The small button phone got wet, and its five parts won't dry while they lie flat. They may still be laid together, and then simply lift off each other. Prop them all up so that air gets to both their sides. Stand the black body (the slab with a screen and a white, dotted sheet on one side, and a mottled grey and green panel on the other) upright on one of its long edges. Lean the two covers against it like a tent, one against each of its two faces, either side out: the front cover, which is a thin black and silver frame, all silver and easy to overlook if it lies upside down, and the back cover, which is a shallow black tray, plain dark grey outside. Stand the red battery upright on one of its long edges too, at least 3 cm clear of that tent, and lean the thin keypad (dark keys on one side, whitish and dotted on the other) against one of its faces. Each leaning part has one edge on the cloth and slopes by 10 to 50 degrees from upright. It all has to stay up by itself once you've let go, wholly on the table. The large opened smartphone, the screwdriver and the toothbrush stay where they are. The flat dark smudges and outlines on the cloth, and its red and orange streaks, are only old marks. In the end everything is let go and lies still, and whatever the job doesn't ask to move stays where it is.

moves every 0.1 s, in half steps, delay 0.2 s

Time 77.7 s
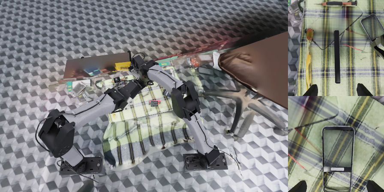C562 R495729386483597518573500568084 L471711357488586550596498527055

L478486501
L476486501
L480492499
L484498498
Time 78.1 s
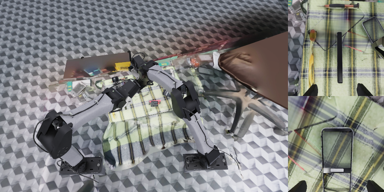C562 R495729387483597519574500568084 L469709357488585551596497528055

L488502498
L491504495497502504500
L491504495
L491504495
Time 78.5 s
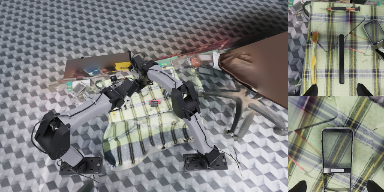C562 R495728387483597519574500568084 L468707358488585551596496529055

L494504497
L494504497
L496504497
L498504498
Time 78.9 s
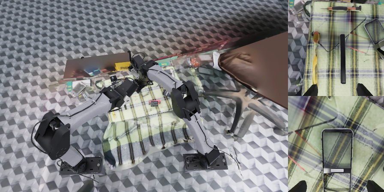C562 R495728387483597519574500568084 L467708357487585551596498528055

L498504498
L498504498
L498504498
hold
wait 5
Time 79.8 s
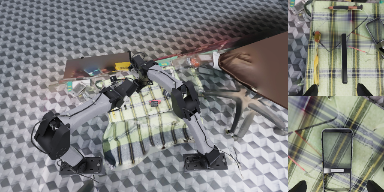C562 R495728387483597519574500568084 L467708357487586550596499528055

hold
R502514500
R504526499
R504526499
R505534495
R507540493
R507542493
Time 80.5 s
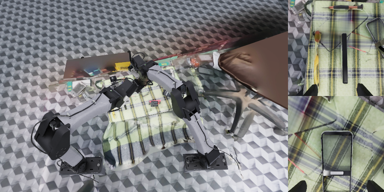C562 R494729388482596520574500568084 L467708357487586550596499528055

R507536495
R507536493
R507536493
R507534493
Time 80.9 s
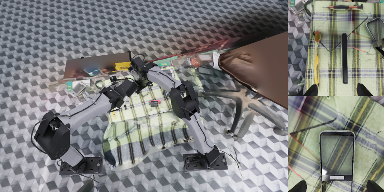C562 R494732388482596520574500568084 L467708357487586550596499528055

R507530493
R509528493
R509526491
R509524491
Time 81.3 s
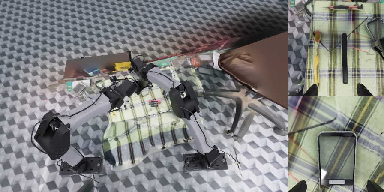C562 R494734388482596520574500568084 L467708357487586550596499528055

R509522491
R509522491
R509522491
R509516493
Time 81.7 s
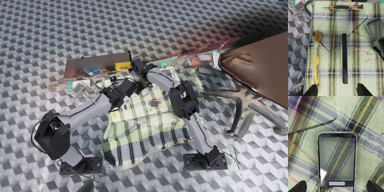C562 R494735388482596521574500567084 L467708357487586550596499528055

R504508498
hold
hold
hold
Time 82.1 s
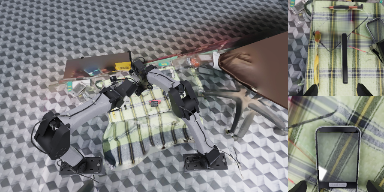C562 R495737387483597519574500568084 L467708357487586550596499528056

hold
R502500498500500500460
R502500498500500500460
R502500498500500500471
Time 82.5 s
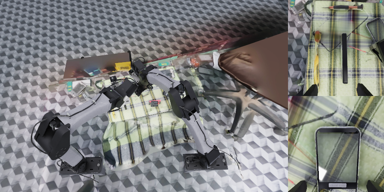C562 R495737387483597519574500568075 L467708357487586550596499528056

R501500496500500500486
R501500496500500500486
R501500496500500500486
R502490498
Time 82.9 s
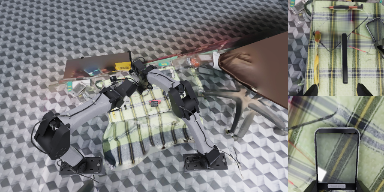C562 R495737387482596520574500568052 L467708357487586550596499528056

R504480498
R504460498
R503442496
R503426496496502513490
R502412498495502525490
R501392494493502539490
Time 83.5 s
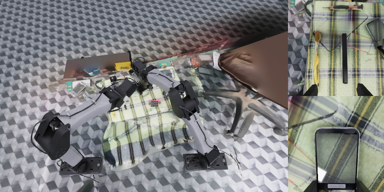C562 R495737387483597519574500568052 L467708357487586550596499528056

R502372488492502551490
R498356484493502557490
R488350483496502563490
R480352484498500565490 L505486505502500488500
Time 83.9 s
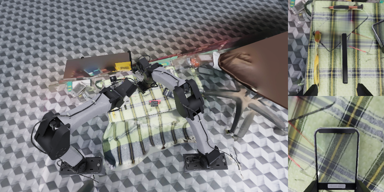C562 R498732384473595512575513565052 L467708357487586550596499528056

R481356480496500565490 L507472511503502475500
R484362482496502565490 L519448526505504461500
R486364482496502565490 L536428544510508452500
R484374486498502563490 L554422558512512450500
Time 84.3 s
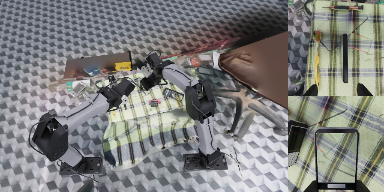C562 R500719380452587508571533562052 L465706357490586549595494529056

R481380490500500561490 L567412568514514450500
R481392494501498554490 L569412568516512454500
R481402496502498550490 L569416570516512454500
R482406498504498550490 L570424572514512454500
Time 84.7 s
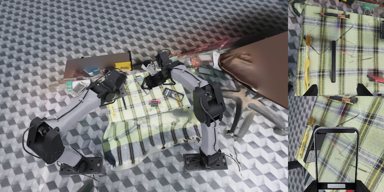C562 R501712377434575505563552557052 L467697363507586551592475529056

R484410500506500544490 L565436568513512460500
R484412504508498535490 L570446576515512456500
R485412506512498529490 L577456579514514452500
R487416506513498523490 L572468576514512450500
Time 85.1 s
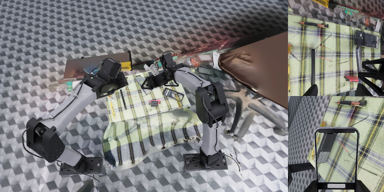C562 R500710376424565503556563554052 L472687370523580555587457525056

R490420503513498521490 L572474572514512450500
R492424503510498519490 L570484562513510460500
R494434503510498515490 L570502556510510470500
R496456502507498509490 L563516551508508481500
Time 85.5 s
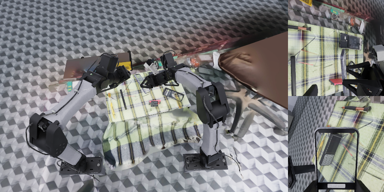C562 R499706377421561504552565555052 L478685378538573556579442521056

R496480502 L556518547508506485500
R499496504 L549508540508506487500
R499498504 L545500539510504487500
R499500504 L545500537508504487500
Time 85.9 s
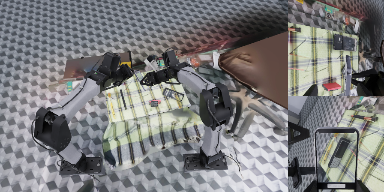C562 R498699376417556505548566557052 L482689382543571556576438520056

R499500506 L545500537509504489500
R499500506 L545500535509506489500
R501502504 L545496535509506489500
R500506500 L547492534511506489500
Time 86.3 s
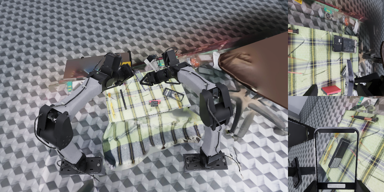C562 R498699377417556505548566558052 L483691384543571556576438521056

R502510500 L546494532509506489500
R502510500 L544492531509504489500
R502508500 L542488529509504489500
R502508500 L541486525509504489500
